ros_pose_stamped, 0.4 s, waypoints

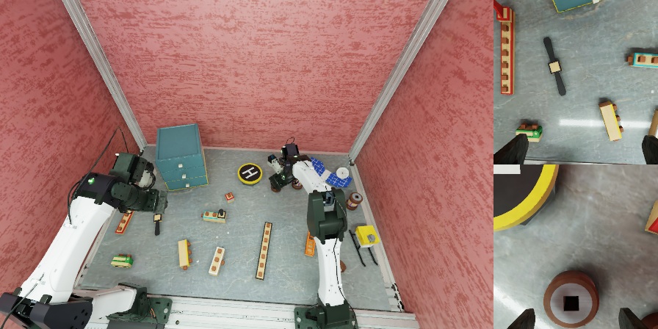R 520 -168 50, 28 22 -93, 62 -79 0, 69. L 261 278 259, 36 1 -93, 0 -100 0, 94. Camera -78 -48 896, 63 3 -77, 6 -100 1
right_pose: {position: {x: 0.5195, y: -0.1675, z: 0.0496}, orientation: {x: -0.929, y: -0.321, z: -0.173, w: 0.059}}
right_gripper: {position: 0.0693}
left_pose: {position: {x: 0.2613, y: 0.2782, z: 0.2586}, orientation: {x: -0.983, y: -0.002, z: -0.182, w: 0.003}}
left_gripper: {position: 0.0936}

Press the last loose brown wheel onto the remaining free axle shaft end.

right_pose: {position: {x: 0.5176, y: -0.1642, z: 0.0258}, orientation: {x: -0.931, y: -0.322, z: -0.162, w: 0.059}}
right_gripper: {position: 0.0695}
left_pose: {position: {x: 0.2613, y: 0.2783, z: 0.2584}, orientation: {x: -0.983, y: -0.002, z: -0.181, w: 0.003}}
